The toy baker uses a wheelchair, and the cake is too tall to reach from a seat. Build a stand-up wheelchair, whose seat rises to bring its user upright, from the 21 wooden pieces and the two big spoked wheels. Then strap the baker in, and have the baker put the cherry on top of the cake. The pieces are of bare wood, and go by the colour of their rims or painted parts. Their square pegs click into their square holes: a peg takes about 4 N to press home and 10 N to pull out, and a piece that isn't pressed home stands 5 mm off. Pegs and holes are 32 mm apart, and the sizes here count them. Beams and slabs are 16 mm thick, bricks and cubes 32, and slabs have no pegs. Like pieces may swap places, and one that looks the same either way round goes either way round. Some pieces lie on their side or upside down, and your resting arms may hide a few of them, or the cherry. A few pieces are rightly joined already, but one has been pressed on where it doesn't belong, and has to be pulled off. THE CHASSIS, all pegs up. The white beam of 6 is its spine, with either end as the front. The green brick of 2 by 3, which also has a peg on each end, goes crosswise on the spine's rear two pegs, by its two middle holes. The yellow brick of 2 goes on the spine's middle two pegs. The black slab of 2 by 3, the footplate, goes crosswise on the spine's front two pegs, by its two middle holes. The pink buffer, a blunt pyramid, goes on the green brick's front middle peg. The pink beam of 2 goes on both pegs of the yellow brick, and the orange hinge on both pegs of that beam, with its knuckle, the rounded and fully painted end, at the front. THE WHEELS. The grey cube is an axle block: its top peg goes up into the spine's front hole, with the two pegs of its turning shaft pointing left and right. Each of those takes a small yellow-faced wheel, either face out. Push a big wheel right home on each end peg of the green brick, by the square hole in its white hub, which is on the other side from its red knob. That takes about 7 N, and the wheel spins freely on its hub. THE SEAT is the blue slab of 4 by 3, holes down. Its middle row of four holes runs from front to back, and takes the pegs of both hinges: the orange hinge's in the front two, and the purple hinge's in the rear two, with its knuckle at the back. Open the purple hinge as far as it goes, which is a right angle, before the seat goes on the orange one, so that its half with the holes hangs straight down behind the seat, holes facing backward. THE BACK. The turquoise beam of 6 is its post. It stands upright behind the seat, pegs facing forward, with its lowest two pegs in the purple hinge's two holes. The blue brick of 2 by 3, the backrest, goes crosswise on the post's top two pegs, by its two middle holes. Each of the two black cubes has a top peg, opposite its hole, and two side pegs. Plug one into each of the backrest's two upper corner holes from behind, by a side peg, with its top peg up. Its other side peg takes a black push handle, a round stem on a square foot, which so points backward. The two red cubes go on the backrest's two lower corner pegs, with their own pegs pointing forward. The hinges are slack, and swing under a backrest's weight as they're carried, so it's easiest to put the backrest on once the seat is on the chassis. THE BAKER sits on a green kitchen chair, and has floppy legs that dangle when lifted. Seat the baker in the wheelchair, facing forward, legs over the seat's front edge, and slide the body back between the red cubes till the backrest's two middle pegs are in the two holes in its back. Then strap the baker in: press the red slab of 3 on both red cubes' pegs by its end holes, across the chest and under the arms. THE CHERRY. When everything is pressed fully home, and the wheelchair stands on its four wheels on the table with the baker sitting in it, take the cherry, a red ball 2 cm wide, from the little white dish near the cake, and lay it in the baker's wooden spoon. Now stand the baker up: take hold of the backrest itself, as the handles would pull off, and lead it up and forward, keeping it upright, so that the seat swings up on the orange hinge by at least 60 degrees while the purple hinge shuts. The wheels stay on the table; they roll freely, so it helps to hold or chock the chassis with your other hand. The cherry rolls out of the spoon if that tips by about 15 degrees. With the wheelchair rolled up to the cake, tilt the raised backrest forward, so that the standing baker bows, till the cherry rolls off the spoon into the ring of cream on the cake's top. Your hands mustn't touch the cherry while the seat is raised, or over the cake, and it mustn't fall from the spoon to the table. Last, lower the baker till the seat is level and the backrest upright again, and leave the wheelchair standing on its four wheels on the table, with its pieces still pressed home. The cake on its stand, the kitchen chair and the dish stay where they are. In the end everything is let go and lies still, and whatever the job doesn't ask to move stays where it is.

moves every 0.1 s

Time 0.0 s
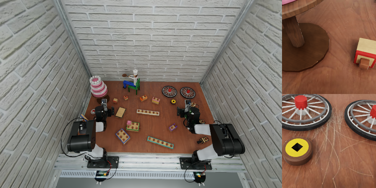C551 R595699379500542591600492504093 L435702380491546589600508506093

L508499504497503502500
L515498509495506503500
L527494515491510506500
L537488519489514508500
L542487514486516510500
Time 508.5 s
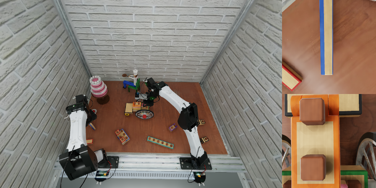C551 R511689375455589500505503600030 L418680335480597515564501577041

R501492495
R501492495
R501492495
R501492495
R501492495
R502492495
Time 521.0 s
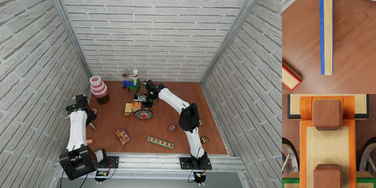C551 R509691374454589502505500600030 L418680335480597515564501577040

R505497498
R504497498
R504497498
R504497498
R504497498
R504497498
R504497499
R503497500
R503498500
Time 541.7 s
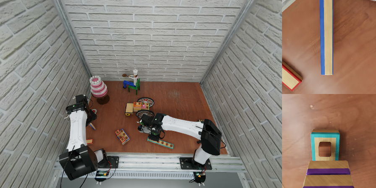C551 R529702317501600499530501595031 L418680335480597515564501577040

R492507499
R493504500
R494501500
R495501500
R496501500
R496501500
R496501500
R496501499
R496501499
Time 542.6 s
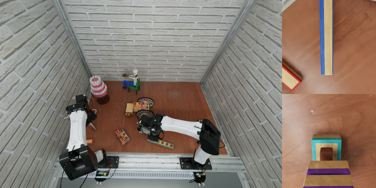C551 R528703316501600499531501595031 L418680335480597515564501577040

R496501500
R497501500
R498501500
R498501500
R498501500
R497501500
R497501500
R498501500
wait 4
R497503500501501500490
R496505500
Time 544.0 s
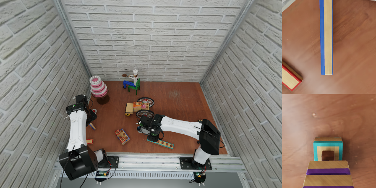C551 R527703316500600500530500595031 L418680335480597515564501577040

R496506500500501499490
R498504501
R499501501
R498499502
R498498502
R498498502
R498498502
R498498502
R498498502
R498498502
R498498501
R498498501
R498498501
R498498501
R498498501
R498498501
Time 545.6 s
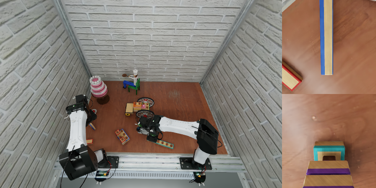C551 R527705316501600499531500595031 L418680335480597515564501577040

R499498501
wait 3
R500501500
R500503500
R500503500
R500503500
R501503500
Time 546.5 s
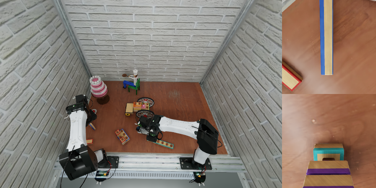C551 R526705317500600500531500595031 L418680335480597515564501577040

R501503499
R502503499
R502503499
R502503499
R502503499
R502503499
R502503499
R503502499
R503502499
R503502499
R503502499
R503502499
R503502499
R502501499
hold
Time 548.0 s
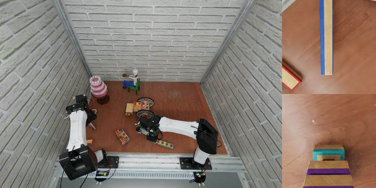C551 R526706316501600500531500595031 L418680335480597515564501577040

hold
R501501499
R502502499
R502503499
R501502499
R500502500
R500502500
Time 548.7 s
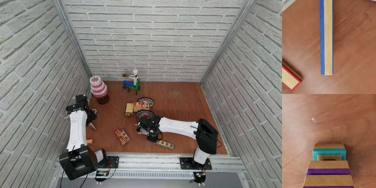C551 R527707316501600499531500595031 L418680335480597515564501577040

R500503500
R501503499
R501503499
R501503499
hold
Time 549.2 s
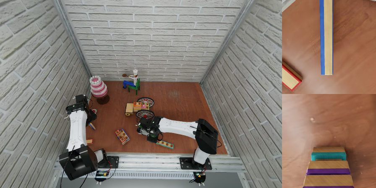C551 R527708316501600499531500595031 L418680335480597515564501577040

hold
hold
hold
R501503499
R501507499499500499490
R503509498499500498490
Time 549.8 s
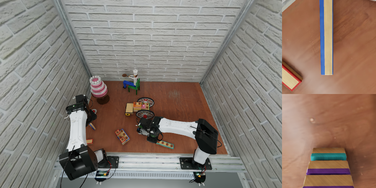C551 R527709316501600500531500595031 L418680335480597515564501577040

R505512497498500496490
R508515496497500495490
R511518494497500493490
R510518495497500494490
R512519494496500493490
R514520493496500492490
R515520492495500491490
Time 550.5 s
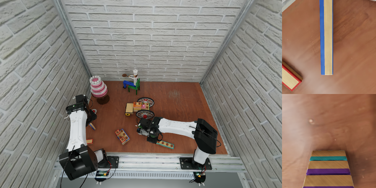C551 R527710316501600499531500595031 L418680335480597515564501577040

R517523491495500490490
R519525490495500490490
R519525490494500489490
R519525490494500489490
R519525490494500489490
R519525490494500489490
R519525490494500489490
R519525490494500489490
R519525490494500489490
R519525490494500489490
R519525490494500489490
R519525490494500489490
R519525490494500489490
R519525490494500489490
R519525490494500489490
R514520492496500492490
R508514495497500495490
R505509497498500496490
R503504498499500498490
R501502499499500499490
R500499500500500500490
R500487501
R501475502500499500490
R510472513498495500490
R518472525496491501490
R524477528495489501490
R528481529495486502490
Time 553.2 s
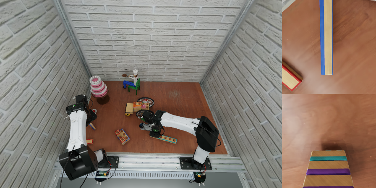C551 R533706324504600497528502596031 L418680335480597515564501577040

R526484526495482504490
R526485526495480505490
R516486518496484505490
R516485520498484505490
R516486523499483505490
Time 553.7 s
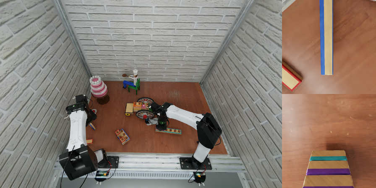C551 R543704335503600493512506599031 L418680335480597515564501577040

R521487528500482505490
R517489522500487504490
R516490522500487504490
R517491525500486505490
R521491531500486505490
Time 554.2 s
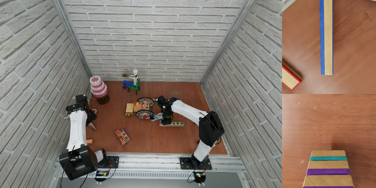C551 R552702346499600496499504600031 L418680335480597515564501577040

R526494535500487504490
R525495533501487503490
R517495523500488503490
R515495522501490501490
R515495523502492500490
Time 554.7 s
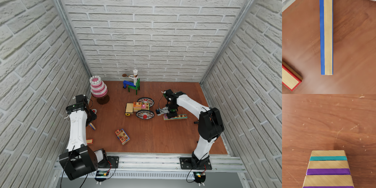C551 R561702357498600498490502599031 L418680335480597515564501577040

R516498523502493499490
R518501521502495498490
R513505517502496498490
R508508514502496499490
R504507511502497500490 L496514503
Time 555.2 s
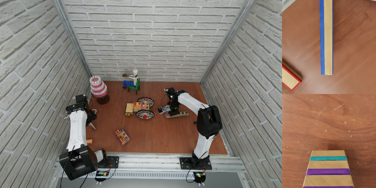C551 R566705364500600500485500599031 L418680335480597515564501577040

R503506508 L492525506500501500500
R503506505 L490532508
R503506502 L491526509500502501500
R503507500 L492520511502503501500
R503507500 L493517510503502501500
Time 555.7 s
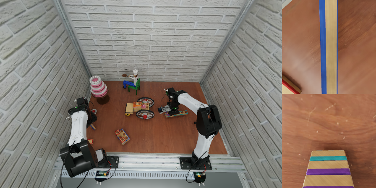C551 R566706365499600502484498599031 L416690336480597514565503576040

R503507500 L494517508
R503505500 L496513506
R503505500 L497511506
R503504500 L497511505
R503505500 L498513504
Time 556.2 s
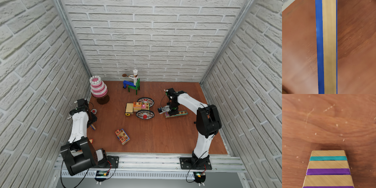C551 R566708366499600502484498599031 L414694338479597515565502576040

R504505499 L498513503
R504504499 L498512503
R504503499 L498511503
R503502499 L499509503
R503502499 L499507502
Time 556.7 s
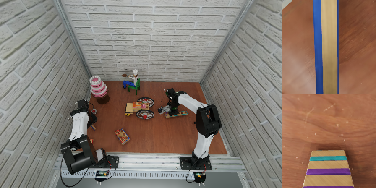C551 R567708366499600502484498599031 L414697339479596515565502576040

R502502499 L500505502
R502502499 L500505501
R502502499 L501505500
R502501499 L501505500
R502501499 L501505499
R502501499 L501505499
R502501499 L501505500
R502501499 L501505500
R502501499 L501505500
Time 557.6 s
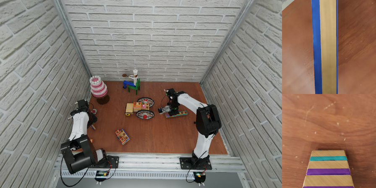C551 R567709366500600501484499599031 L413697339478596516565502576040

L501505500
L501505500
L501504500
L500502500
hold
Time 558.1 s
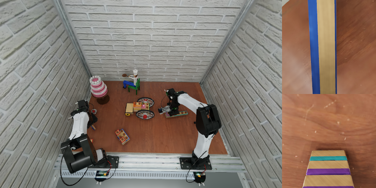C551 R567709366500600501483499599031 L414698339479597515565502576040

hold
hold
hold
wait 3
R499502500 L500502499
R499503501 L500505498501499499500
